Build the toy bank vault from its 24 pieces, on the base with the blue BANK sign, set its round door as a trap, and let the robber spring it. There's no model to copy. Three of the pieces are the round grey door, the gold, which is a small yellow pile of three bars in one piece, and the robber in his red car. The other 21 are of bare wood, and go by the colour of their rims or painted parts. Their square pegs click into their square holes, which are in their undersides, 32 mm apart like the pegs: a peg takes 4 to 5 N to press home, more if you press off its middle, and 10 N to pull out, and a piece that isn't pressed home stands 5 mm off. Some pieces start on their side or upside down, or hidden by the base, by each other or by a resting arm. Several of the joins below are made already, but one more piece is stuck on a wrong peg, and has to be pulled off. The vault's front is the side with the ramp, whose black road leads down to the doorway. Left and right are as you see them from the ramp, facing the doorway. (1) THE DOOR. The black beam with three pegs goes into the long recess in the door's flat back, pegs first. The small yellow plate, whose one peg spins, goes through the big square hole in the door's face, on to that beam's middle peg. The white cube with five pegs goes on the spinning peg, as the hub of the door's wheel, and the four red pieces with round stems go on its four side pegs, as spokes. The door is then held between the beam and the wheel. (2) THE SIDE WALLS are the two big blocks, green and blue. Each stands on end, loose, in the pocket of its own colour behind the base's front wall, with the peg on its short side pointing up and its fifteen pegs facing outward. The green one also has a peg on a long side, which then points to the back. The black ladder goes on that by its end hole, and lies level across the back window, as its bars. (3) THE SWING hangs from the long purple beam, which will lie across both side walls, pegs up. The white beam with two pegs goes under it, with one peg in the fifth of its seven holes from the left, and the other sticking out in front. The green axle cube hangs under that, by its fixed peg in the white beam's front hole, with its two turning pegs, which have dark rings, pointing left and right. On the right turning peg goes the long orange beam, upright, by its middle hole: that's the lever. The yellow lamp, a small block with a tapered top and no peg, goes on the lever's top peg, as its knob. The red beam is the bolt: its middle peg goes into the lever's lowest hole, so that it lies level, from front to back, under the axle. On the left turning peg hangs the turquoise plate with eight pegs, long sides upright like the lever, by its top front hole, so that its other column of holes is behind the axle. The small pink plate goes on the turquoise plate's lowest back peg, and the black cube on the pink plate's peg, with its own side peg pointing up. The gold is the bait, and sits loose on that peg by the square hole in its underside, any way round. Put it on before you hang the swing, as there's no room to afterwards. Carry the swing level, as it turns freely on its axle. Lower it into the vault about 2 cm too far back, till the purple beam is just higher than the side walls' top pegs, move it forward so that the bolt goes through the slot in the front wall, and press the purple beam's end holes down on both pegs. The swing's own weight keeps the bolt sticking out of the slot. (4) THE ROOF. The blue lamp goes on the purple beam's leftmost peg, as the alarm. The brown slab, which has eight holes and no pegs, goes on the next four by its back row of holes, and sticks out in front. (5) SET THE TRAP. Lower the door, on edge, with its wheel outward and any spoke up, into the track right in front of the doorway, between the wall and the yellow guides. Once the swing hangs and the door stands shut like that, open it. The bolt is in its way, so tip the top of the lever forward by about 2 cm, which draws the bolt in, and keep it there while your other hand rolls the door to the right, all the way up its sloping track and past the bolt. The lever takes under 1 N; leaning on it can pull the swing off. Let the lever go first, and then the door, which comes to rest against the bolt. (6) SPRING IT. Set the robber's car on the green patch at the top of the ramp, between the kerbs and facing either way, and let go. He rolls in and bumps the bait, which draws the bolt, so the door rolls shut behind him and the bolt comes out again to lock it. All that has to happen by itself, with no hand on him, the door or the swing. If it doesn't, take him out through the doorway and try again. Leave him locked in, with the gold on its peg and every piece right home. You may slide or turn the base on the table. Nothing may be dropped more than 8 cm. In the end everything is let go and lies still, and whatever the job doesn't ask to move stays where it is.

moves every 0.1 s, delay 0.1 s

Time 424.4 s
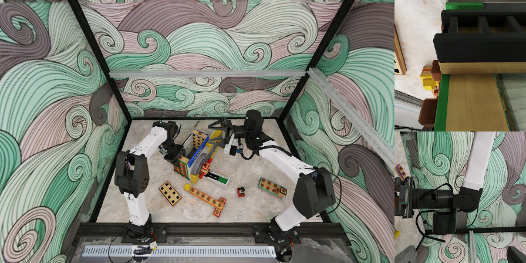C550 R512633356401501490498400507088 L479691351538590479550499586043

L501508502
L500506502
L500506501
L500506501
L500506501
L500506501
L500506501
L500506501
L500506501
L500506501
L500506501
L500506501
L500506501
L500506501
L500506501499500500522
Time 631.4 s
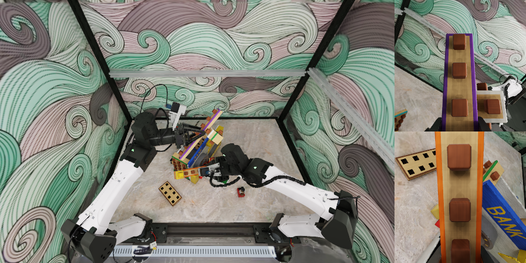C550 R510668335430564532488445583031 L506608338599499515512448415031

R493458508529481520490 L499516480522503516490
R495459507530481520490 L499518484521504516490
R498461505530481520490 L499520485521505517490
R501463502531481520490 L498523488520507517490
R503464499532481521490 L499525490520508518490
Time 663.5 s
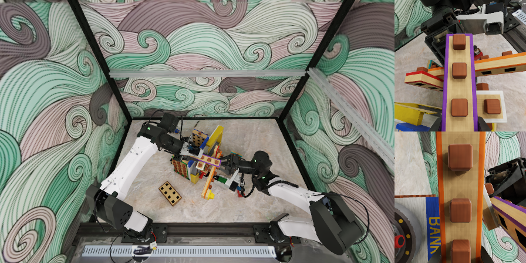C550 R519659336401499514501400503031 L502649337578562493465535413031

L491505501500498505490
L491505501500498505490
L491505501500497505490
L491505501500497505490
L491505501500497505490
L491505501500498505490
L491505501500498505490
L492504501500498504490
L494503501501498503490
L494502501501498503490
L494502501501498503490
L494502501501499503490
L494502501501499503490
L494502501501499503490
L494502501500498503490
L494502500500498503490
L495502500500498503490
L495502500500499503490
L494502500500499503490
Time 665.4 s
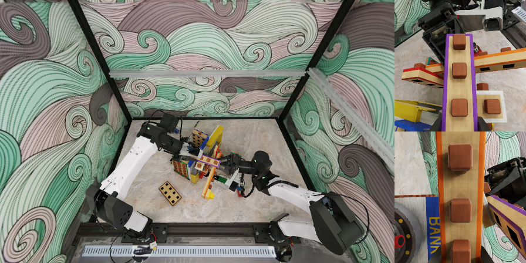C550 R519659336401499514501400503031 L501650337577563494465534413031

L495502500
L495502501
L495502501
L495501501
L495502501
L495501501
L495501501
L497501500
L499500498501499503490
L501500497501499503490
L502499496502499503490
L504498495502499502490
L504498494502499502490
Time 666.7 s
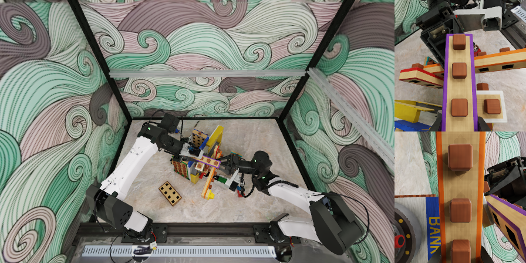C550 R519659336401499514501400503031 L502650337576564494465533413031

L504498494502499502490
L504499495501499503490
L504500495501499503490
L504500496501498503490
L502500497501498502490
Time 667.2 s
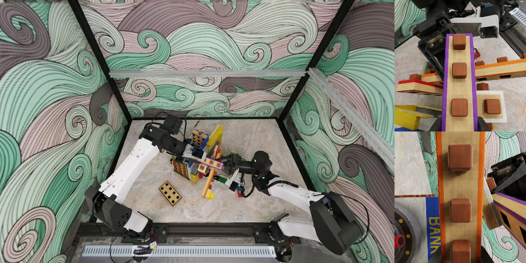C550 R519659336401499514501400503031 L505650334576565493463534413031

L500499499501498502490
L498500500501498502490
L498501500501498502490
L498501500501498502490
L498500500501498502490
L498501499
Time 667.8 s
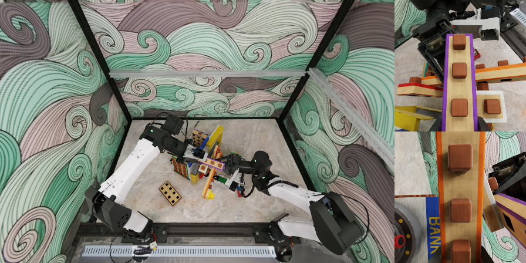C550 R519659336401499514501400503031 L505649334576565494464534413031

L498501499
L498500499
L498501499
L498501499
L498501499
L498501499
L498501499
L498501499
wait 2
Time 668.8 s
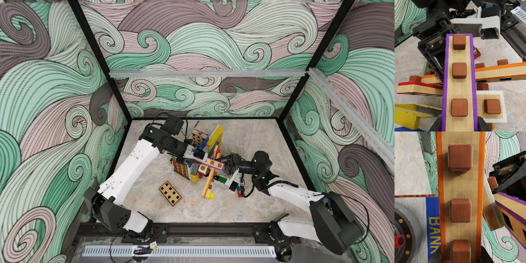C550 R519659336401499514501400503031 L505649334575566495464534413031

hold
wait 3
L501500499
L501500499501500500490
hold
hold
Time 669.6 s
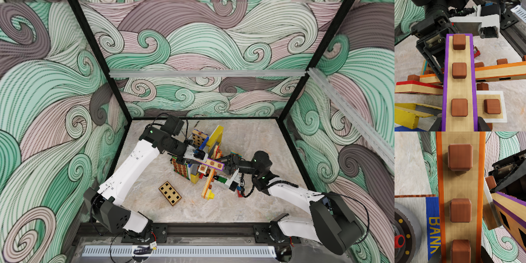C550 R519659336401499514501400503031 L505650334575566495464534413031

hold
hold
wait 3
L501499499
L502498499501500499490
L502499499
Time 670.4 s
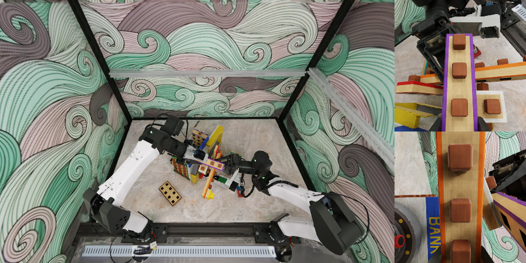C550 R519659336401499514501400503031 L505649334575566496464535413031

hold
hold
hold
hold
hold
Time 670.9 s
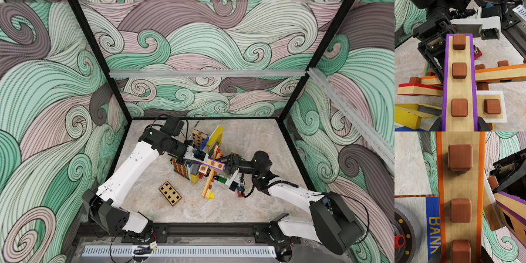C550 R519659336401499514501400503031 L506649334575566497465536414031

hold
L502500499
L504500499501500500490
L504500498
L505499498
R500499502 L507496495500501497490
R500499503500501500490 L510494493499503496490
R500499504500502500490 L512491491498504494490
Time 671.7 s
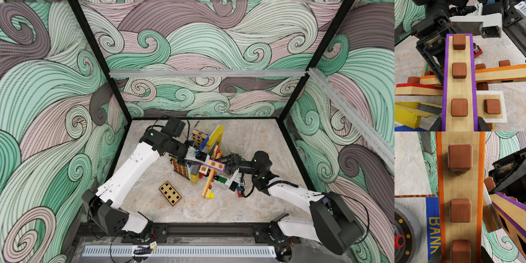C550 R519659336401499514501400503031 L506650333574567499465536414031

R500498505 L514489489497506493490
R500498507500504500490 L516487487497507491490
R500497509500505500490 L519486485496508490490
R500497510501506500490 L521484483496509489490
R500496511501506501490 L523482480495510488490
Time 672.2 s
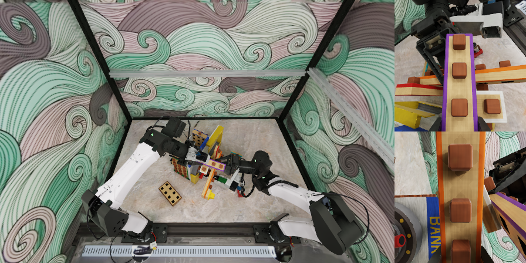C550 R520659336401500514501400503031 L506650333574567499466536413031

R500496511501506501490 L523482480495510487490
R499496511501506501490 L522482481495510487490
R499496508501505501490 L519485484496509489490
R499497507501504501490 L516488486497508491490
R499497505501503501490 L514489488498507492490
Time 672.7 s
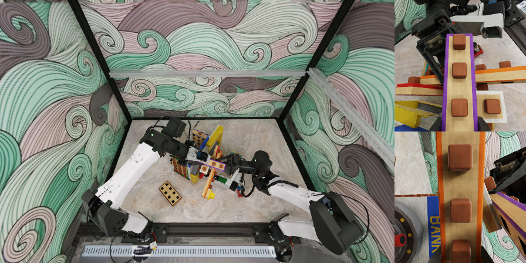C550 R520659336401500514501400504031 L507650334574568500466536413031

R499497505501503501490 L514489488498507492490
R499497504501502500490 L512491490498506493490
R499498502 L511492492498505494490
R499498501500501500490 L509494494499504496490
R499498500500500500490 L507495495500503497490
L506496496500503497490
R499498499 L507496496499503497490
R499498499 L507495496499503497490
R499498499 L507495496499503496490
R499498500 L507495496499503496490
R499498499 L507495496499503496490
R499498500 L507495496499503496490
R499498499 L507495496499503496490
R499498499 L506495496499503497490
R499498499 L506495496499503497490
R499498500 L506495496499503497490
R499498500 L506495496499503497490
R499498500 L506495496499503497490
R499498500 L506495496499503497490
R499498500 L506495497499503497490
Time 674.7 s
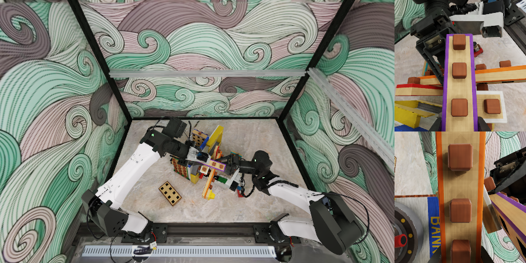C550 R520660336401500513500400504031 L507650333573568500466536413031

R499498500 L505495497499502497490
R500498501 L505495497500502497490
R500498501 L505495497500502497490
R499498501 L505496497500502497490
R499498501 L505495498500502497490
R499498501 L505495498500502497490
R499498501 L505495498500502497490
R499498501 L505495498500502497490
R499498501 L505495498500502497490
R500498501 L501497499
R499498501 L497498501500501498490
R499498501 L493499502500501499490
R500497501 L489500504500500500490
R500498501 L486500506500500499490
R499498501 L483500508
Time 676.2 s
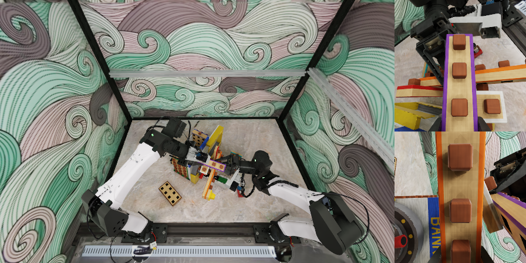C550 R520660336401500513500400504031 L507650333574567499465537414031

R499497501 L482501509500499500490
R499498500 L484503508
R500498500 L483504509500498502490
L482506510500497503490
L480506512500497503490
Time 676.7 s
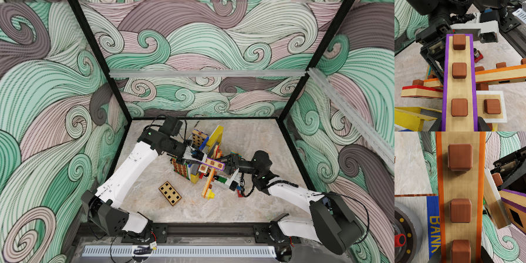C550 R520659336401500514501400504031 L505648333578562496465539415031

R500499498 L478507513500496504490
R500499498 L480509511500496505490
R500499498 L483509509500496506490
R500499498 L485510507500496507490
R500499498 L485510508500496507490
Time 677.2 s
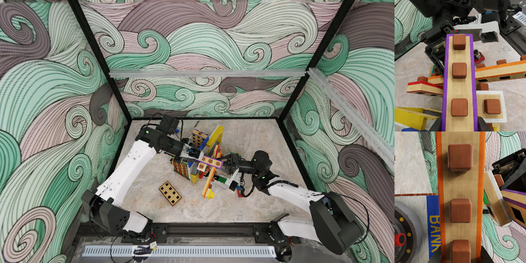C550 R520659337401500515501400504031 L504647335580559495465540415031

R500499498 L485510508500495507490
R500499498 L485510509500495507490
R500498498 L485510509500495507490
R500498499 L485510509500495507490
L484510509500495507490
L484510509500495507490
L484510509500495507490
L484510509500494507490
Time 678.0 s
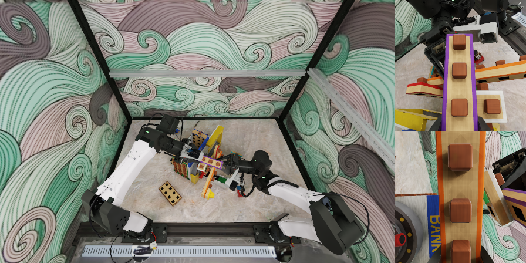C550 R520659337401500515500400504031 L504647335581559494465540415031

L484511509500494508490
L500500500500500500490
hold
L498501502
L494504505500497503490
L490507508500495505490
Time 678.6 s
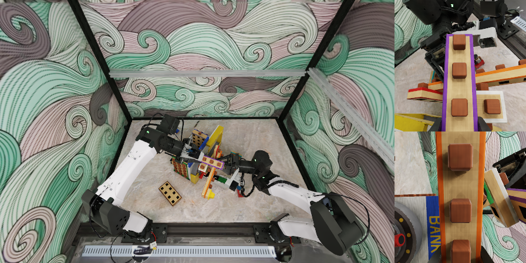C550 R520659336401500514501400504031 L505646334582557492464541416031

L482512512500493509490
L478515514501491510490
L479515514500492510490
L480515512500492510490
L481514511501493510490
L482514511501493510490
L482514511501493510490
L482514511501493510490
L482514511501493510490
L482514511501493510490
L484513510501494509490
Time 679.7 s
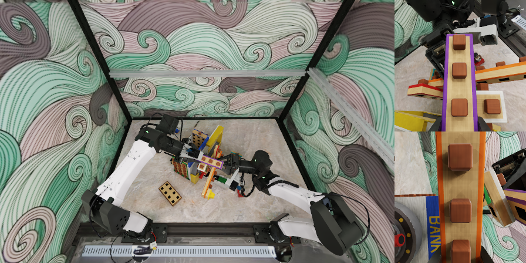C550 R520659336401500514501400504031 L503647335581559494465539415031

L488511507501495508490
L492508505501497506490
L495506504501498505490
L495505504501498504490
L496504505501498504490
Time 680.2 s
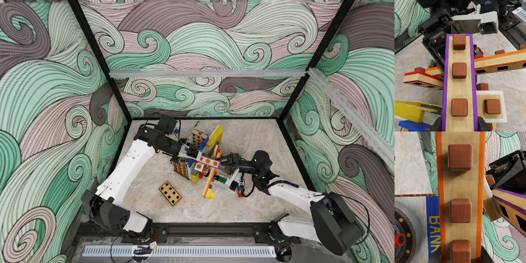C550 R520659336401500514501400504031 L501648336579562496466538414031

L496504505501498503490
L496504505501498503490
L496505505501498503490
L496505505501498503490
L496505505501498503490
L496505505501498503490
L496505505501498503490
L497504504501498503490
L498503503
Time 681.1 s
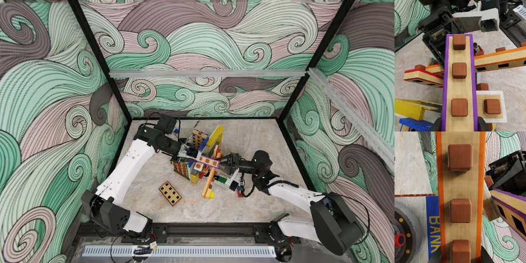C550 R520659336401500514501400504031 L500649336578563497466538414031

L499502501
hold
L502501499
L504501497
L506500496
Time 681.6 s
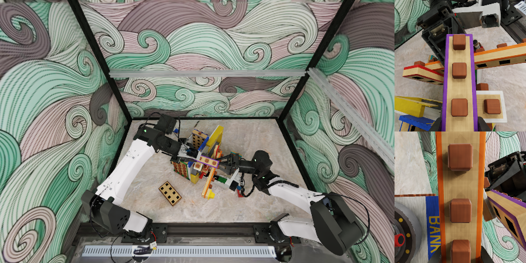C550 R520659336401500514501400503031 L500649337577564498466538414031

L508500495
L509499494500501500490
L510499493
L509499493
L509498493
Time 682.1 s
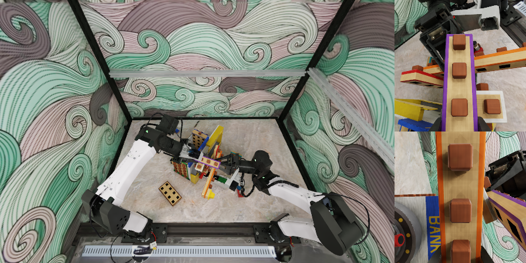C550 R520659336401500514501400503031 L502649336576564497465538414031

L509498493
L508498493
L506498494
L504499495
L502499495
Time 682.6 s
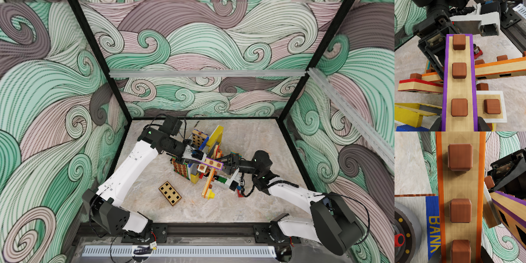C550 R520659336401500514501400503031 L504649335576565497465537414031

L502499495
L502498495
L502497495
L502497494
L502497494
L502497495
L502497495
L501497495
L502497495
L502497495
L502497495
L501497495
L501497495
L501498495
L501499496
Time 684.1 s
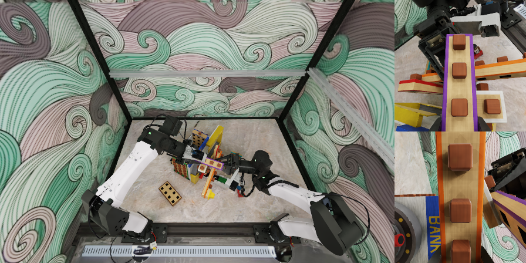C550 R520659336401500514501400504031 L504649334576565497465538414031

L502500497
L501500497
L501500497
L501500497
L501499497
L501499497
L501499497
L501499498
L501500498
L501500498
L501500498
L501499498
L500499498
L500499498
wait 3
L501500499502500500490
L502499499503500499490
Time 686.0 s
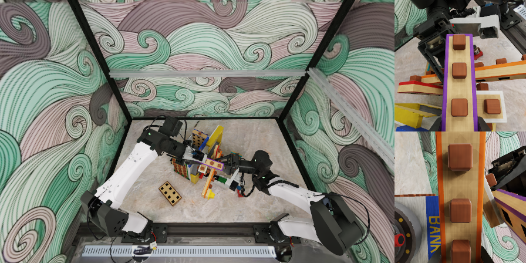C550 R520659336401500514501400504031 L505649334576564498465538414031

L501499499503500499490
hold
hold
hold
hold
